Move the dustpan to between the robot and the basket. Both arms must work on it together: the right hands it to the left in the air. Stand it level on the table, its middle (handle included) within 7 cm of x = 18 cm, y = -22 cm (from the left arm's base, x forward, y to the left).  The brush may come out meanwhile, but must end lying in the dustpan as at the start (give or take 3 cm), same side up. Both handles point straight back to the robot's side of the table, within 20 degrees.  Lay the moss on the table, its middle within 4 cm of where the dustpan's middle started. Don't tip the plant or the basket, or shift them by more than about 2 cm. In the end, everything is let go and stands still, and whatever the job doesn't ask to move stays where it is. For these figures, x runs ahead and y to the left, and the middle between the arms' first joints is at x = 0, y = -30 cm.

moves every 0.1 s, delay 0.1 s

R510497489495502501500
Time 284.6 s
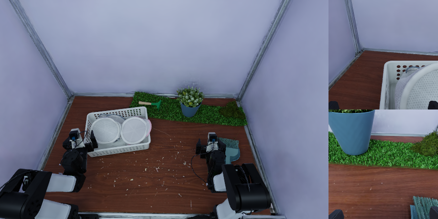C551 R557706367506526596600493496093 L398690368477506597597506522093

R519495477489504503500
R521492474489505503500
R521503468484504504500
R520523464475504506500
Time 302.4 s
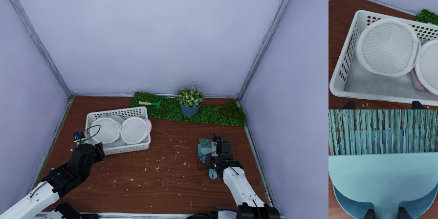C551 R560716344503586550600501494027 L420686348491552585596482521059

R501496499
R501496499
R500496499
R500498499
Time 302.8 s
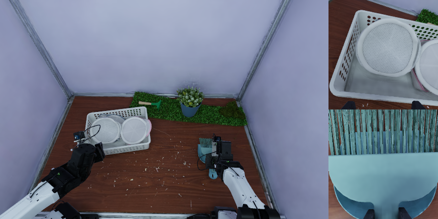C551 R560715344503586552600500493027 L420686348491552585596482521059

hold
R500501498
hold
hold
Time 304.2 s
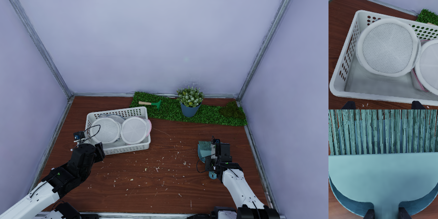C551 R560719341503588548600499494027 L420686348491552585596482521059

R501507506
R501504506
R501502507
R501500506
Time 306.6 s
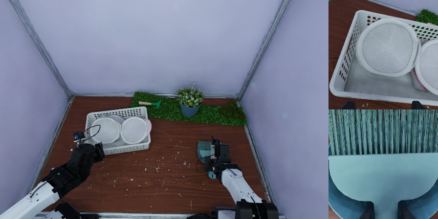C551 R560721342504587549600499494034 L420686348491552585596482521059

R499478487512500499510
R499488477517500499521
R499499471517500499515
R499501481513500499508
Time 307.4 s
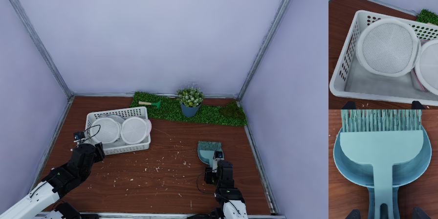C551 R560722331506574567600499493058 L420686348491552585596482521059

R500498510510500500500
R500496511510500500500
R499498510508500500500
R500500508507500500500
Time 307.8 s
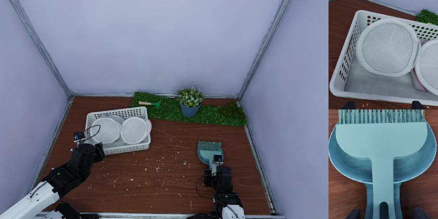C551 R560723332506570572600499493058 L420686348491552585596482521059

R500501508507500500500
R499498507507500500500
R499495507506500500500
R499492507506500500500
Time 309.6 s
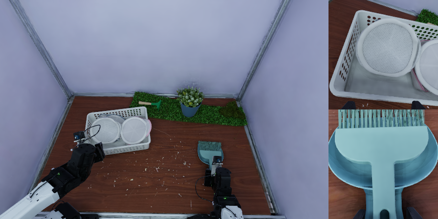C551 R560724334506565575600499493036 L420686348491552585596482521059

R500500500500500500483
R500500500500500500483
R500500500500500500483
R500500500500500500492
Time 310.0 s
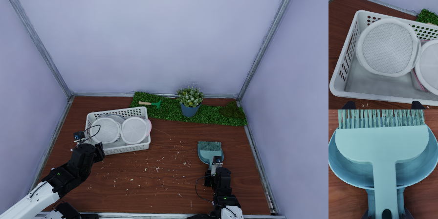C551 R560724334506565575600499493030 L420686348491552585596482521059

R500500500500500500492
R500500500500500500492
hold
R499495500
R498491500
R498488500
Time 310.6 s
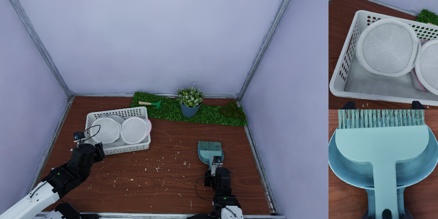C551 R559724334506566575600499493030 L420686348491552585596482521059

R498484501
R500486502
R500491501
R501495500
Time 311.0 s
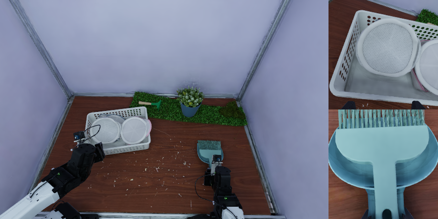C551 R559721334506566575600499493030 L420686348491552585596482521059

R501495501
R501494503
R500493504
R500493504
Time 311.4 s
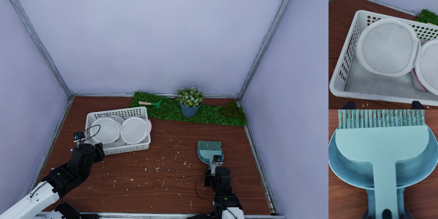C551 R559721333506566575600499493030 L420686348491552585596482521059

R500495503
R500498501
hold
hold
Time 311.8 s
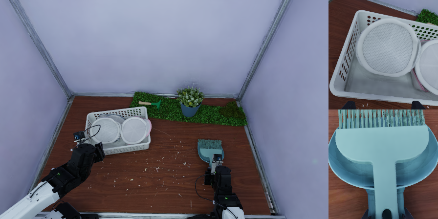C551 R559719334506565576600499493030 L420686348491552585596482521059

R492489501 L511501491493500495493
R484479502 L523501482487500490493
R477471502500499500490 L532501474481500486490
R479471499 L533506470478499484493
R478481491498504500490 L530514467475498485489
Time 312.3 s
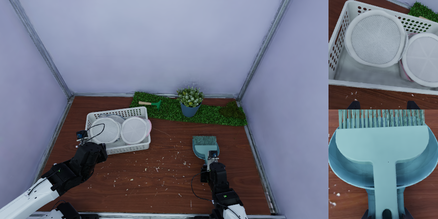C551 R550710336501563578600500499030 L429682344500561579594473521047

R475490486497505499490 L529517465473498485493
R485500486496506498490 L521516472478498489500
R487504485497508498490 L520514474480498489493
R486503485499510498490 L521514475481498490493
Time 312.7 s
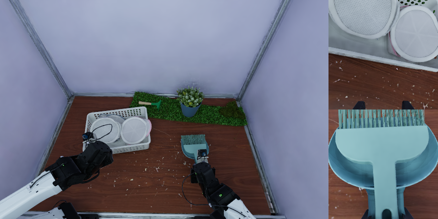C551 R539706333498565576600500502030 L437685337508574566590466527037

R478501484500507498490 L525512476481499490500
R476499485501508499490 L528512477481500489494
R479497487502510499490 L529512478480499488494
R481497488503510499490 L529512478481500489500
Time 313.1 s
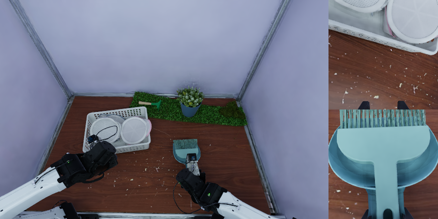C551 R525708327497568573600499505030 L445687332516582555586461533028

R480497488504509499490 L531512478480500489493
R480497488504509499490 L533513478480500488493
R481498489504508497490 L531512479481500489500
R480497489504507497490 L533512479481500488494
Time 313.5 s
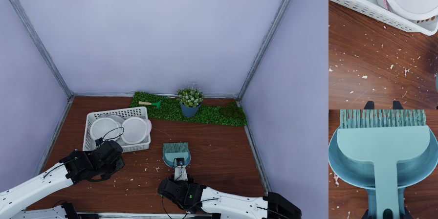C551 R512707322497568573600501504030 L454690327525588541582459539021

R479497489504507497490 L535510479481500487494
R481497489504506496490 L536509481482500487500
R481498489504505495490 L526506485486500491500
R483498490504504494490 L517503489491500494500
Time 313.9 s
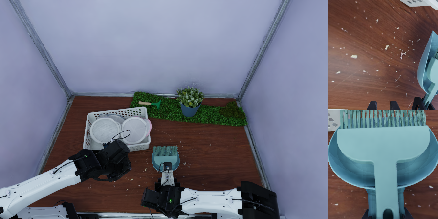C551 R499706317496568573600503502030 L463694322534590528578457546016

R485498491504503494490 L509500493494500496500
R495498495505503493490 L506500495496500498500
R500498497505503493490 L505500495496501499500
R502499499505503492490 L504501496497501499500
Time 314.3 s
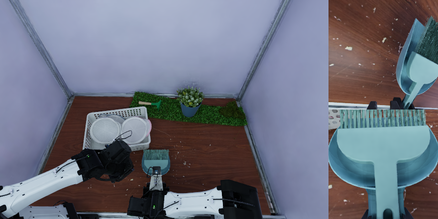C551 R490706313495568573600505502030 L464693322536590526576456547016

R501499499505502491490 L503502496
R502499500505502491490 L501503496
R506499501505502491490 L500503497
R508499502506501491490 L499502499
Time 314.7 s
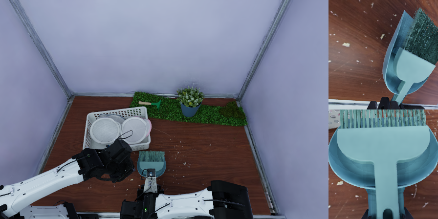C551 R484706311495569573600506501030 L465693321537590523576456548016

R509499502506501491490 L498502499
R509499502506501491490 L498501500
R508499503505501491490 L498501500
R509499504505501491490 L498501500
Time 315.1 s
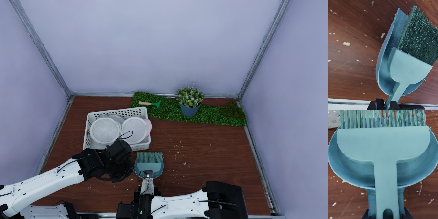C551 R482706309495568573600506501030 L465693321537590523576456548016

R512499505505501490490
R515500505506500490490
R516500505506500490490
R516500505506500490490
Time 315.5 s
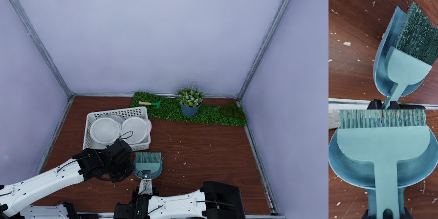C551 R481706309495568573600506501030 L465694321537590523576457548016

R517500506505501490490
R515501505504501491490
R512501503503500494490
R508501502502500496490
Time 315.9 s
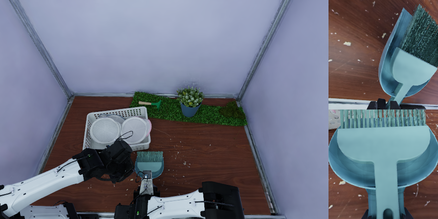C551 R483705310500566575600500500030 L465694320537590523576457548016

R505501501
R503501501
hold
hold
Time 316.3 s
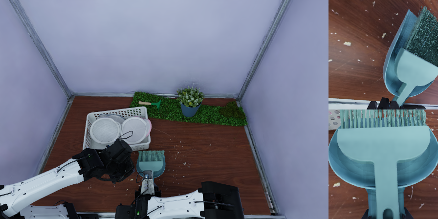C551 R485705310501565576600498500030 L465694320537590523576457548016

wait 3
L504508501500499500500
L508516503500498499500
L508516503
L510517504
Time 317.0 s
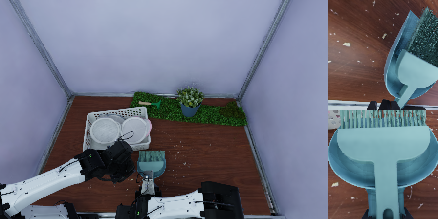C551 R485706310501565576600497500030 L466697321536591522577458549016

L511513505502498497500
L510511505502498497500
L508511505501498498500
L508509506
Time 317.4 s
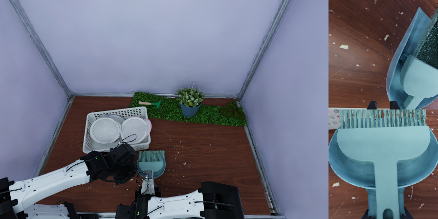C551 R485706310501565576600498500030 L468701321537590523576457549016

L508509505
L505507503
L505507503
L505508503
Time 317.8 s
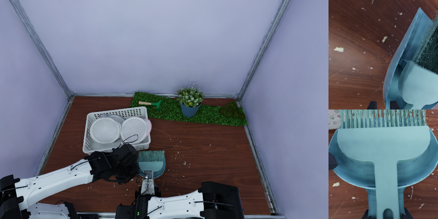C551 R485706310501565576600498501030 L469703322537590523575456549016

L505510503
L505510503
L504506502
L503503502
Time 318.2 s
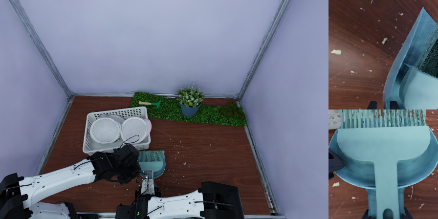C551 R485706310501565576600498501030 L470705323537590523575456549016

L502502501
L501503501
L501503500
L501502500
